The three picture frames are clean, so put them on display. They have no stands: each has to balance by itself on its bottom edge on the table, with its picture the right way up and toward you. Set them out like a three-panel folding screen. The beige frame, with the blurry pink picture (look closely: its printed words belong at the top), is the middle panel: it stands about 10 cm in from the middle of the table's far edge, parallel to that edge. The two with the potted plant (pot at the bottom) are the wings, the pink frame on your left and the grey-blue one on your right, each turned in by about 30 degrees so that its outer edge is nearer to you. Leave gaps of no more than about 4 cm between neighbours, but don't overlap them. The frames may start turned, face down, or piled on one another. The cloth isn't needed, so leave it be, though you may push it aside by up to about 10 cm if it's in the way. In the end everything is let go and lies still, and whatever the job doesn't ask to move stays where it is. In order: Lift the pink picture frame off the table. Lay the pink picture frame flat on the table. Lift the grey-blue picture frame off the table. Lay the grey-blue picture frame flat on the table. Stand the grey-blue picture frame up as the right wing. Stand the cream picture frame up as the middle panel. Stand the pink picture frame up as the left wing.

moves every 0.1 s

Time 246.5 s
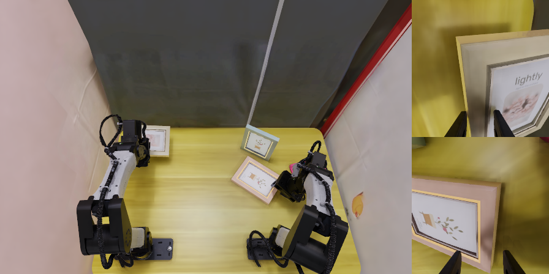C558 R568729336469593521575537445042 L442716366494589545504455589028

L507464514524516519490
L508462517525516520490
L509461519526517520490
L510461519526517519490
L512462519526517519490
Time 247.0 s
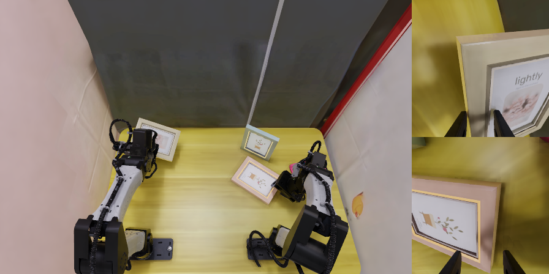C558 R568729336469593521575537445042 L447712366489580560534447577028

L515461521526517518490
L518461521527517518490
L520460522527517517490
L523459521528517517490
L525457522528517516490
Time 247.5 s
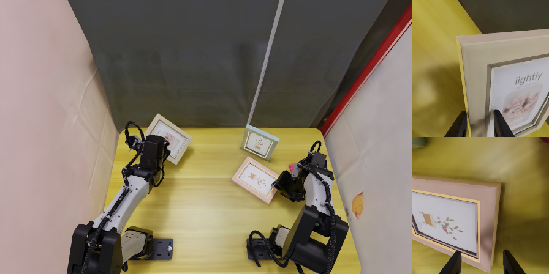C558 R568729336469593521575537445042 L456711368491568572563448557028

L528457521529517515490
L529456521529517513490
L532455519529517512490
L535454519530518512490
L538454517530518511490
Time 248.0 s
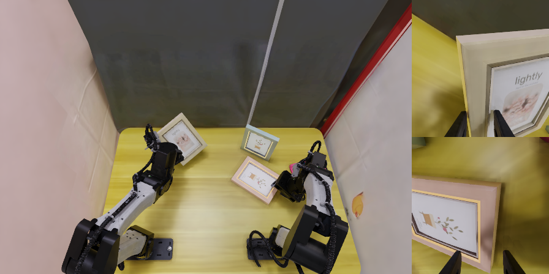C558 R568729336469593521575537445043 L468708370501555584584455529028

L540456515529517510490
L541458512529517509490
L542459510529517508490
L542458507530516507490
L543456506531516506490
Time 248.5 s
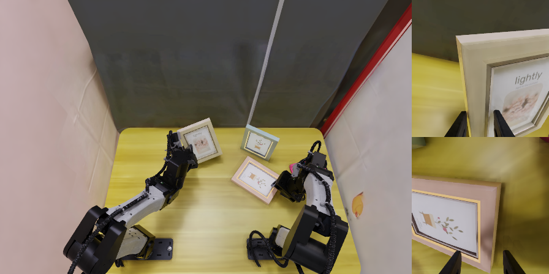C558 R568729336469593521575537445043 L485707370516542589595468498028

L544455504531516505490
L543454503532515505490
L540455504532514505490
L537457504533513505490
L527462513531509504490
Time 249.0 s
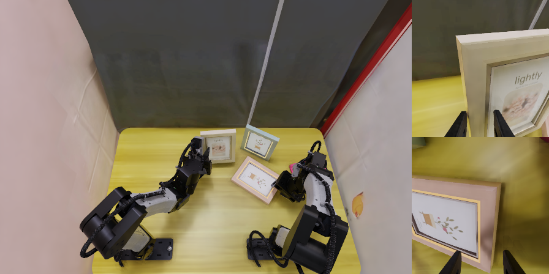C558 R568729336469593521575537445043 L501708369531528591595489471028

L520466521529507503490
L513467528525504499490
L510462530522504495490
L508457531520503492490
L507458523518503492490
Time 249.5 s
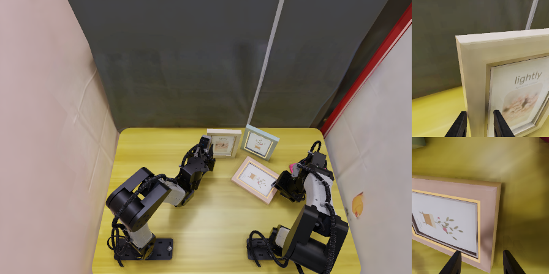C558 R568729336469593521575537445043 L504712377532521592594502467028

L508461519516503491490
L508462518515503491490
L507464519514503491490
L506465518513503491490
L506465517513503492490
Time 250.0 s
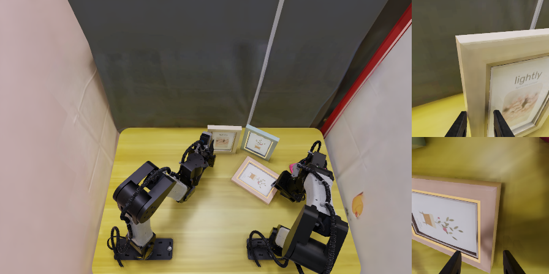C558 R568729336469593521575537445043 L504712381533519593594502467028

L506466516512503492490
L505467516512502492490
L505468515512502492490
L505467512512502493490
L504467510512502493490
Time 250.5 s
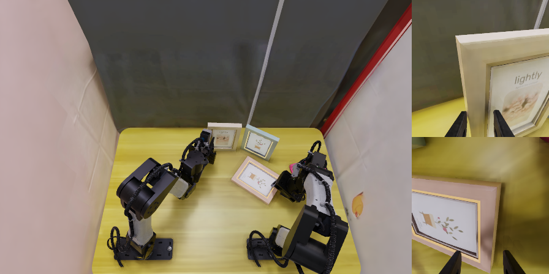C558 R568729336469593521575537445043 L505712384533518593594501466028

L504467508511502493490
L504467508511502493490
L504467508511502493490
L504467508511502493490
L504467508511502493490
L504468507511502493490
L504471505510502494490
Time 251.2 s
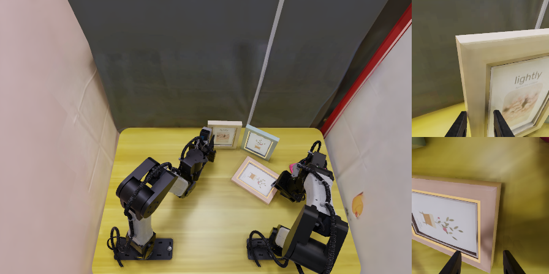C558 R568729336469593521575537445043 L505710386534515593594501465028

L503476502509501494490
L502479501507501495490
L502481501507501495490
L501482501506501496490
L501482501506500496490
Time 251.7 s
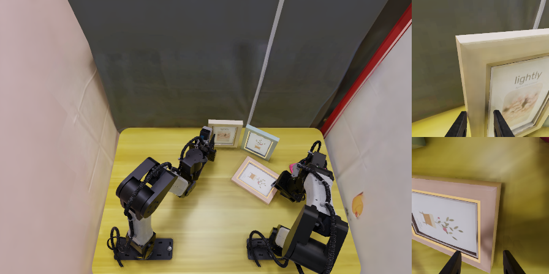C558 R568729336469593521575537445043 L505709386535513593593501464028

L501482501506500495490
L501482501506500495490
L501482501506500495490
L501482501506500495490
L501482501506500495490
L501483501506500496490
L500487501504500497490
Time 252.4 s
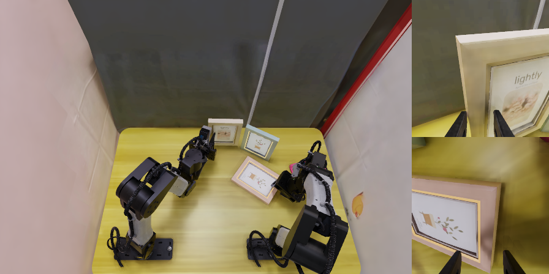C558 R568729336469593521575537445043 L506706386535509593593500464028

L500491501503500498490
L500493501
L500494501
L500495500
L500495500
L500495501
L500496501
L500496500
L500499501
L499502501
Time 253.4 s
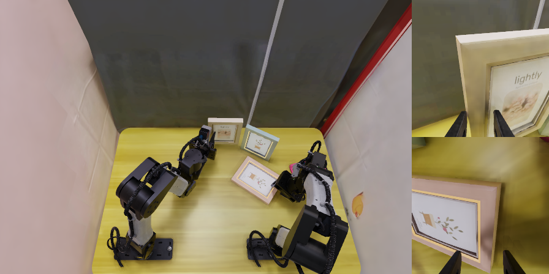C558 R568729336469593521575537445043 L506705386536508593593499464028

L499503501
L498507501500501500490
L498509500
L498508500
L499510499500502500490
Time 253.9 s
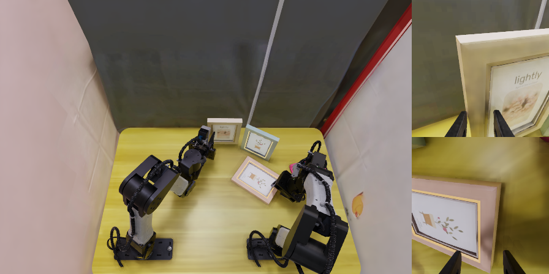C558 R568729336469593521575537445043 L505707387536506593593499464028

L498511498
L498511498499502501490
L498512498
L498512497
L498513497
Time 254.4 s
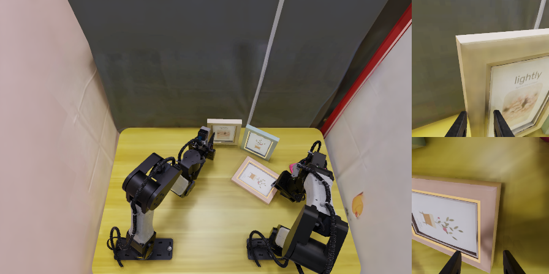C558 R568729336469593521575537445043 L505708387537506593593498463028

L498515496
L498515496
L498513496
L498514496
L497514496
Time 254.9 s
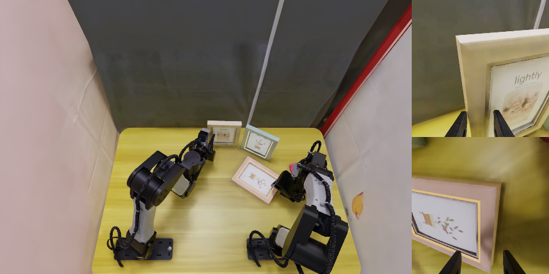C558 R568729336469593521575537445043 L505712387537506593593499463028

L497513496
L497514496
L497514496
L497514496
L497516496
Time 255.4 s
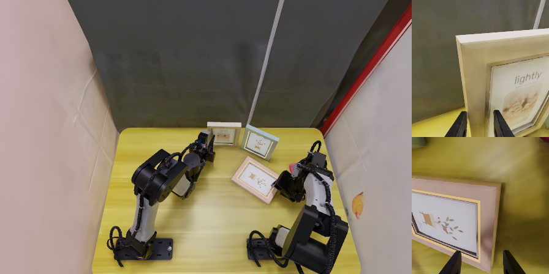C558 R568729336469593521575537445043 L505714387538504593593498463028

L497519496498501502490
L497520496497501502490
L500500500500500500490
L500500500500500500490
hold
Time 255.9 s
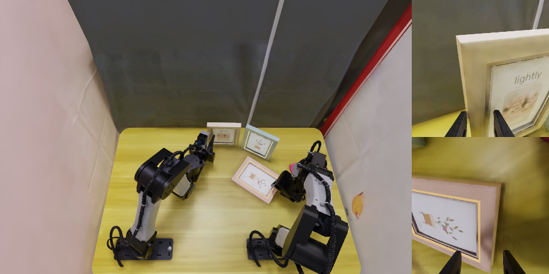C558 R568729336469593521575537445043 L505713388538501593593498462028

hold
R499503501
R499506501
R499507501500501500500
R499508503
R500509504
R501508505
